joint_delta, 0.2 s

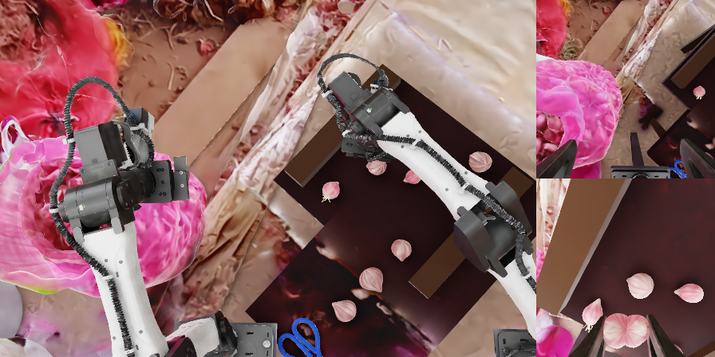R joints 41 139 130 -75 0 50, 374 17 104, 8 8 -99, -16 -98 -9, 35. L joints 14 78 97 -85 5 12, 272 361 323, 42 1 -91, 1 -100 0, 94. Camera 5 -15 1280, 25 19 -95, 3 -98 -19

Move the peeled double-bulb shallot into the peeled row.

R458577598457485324496
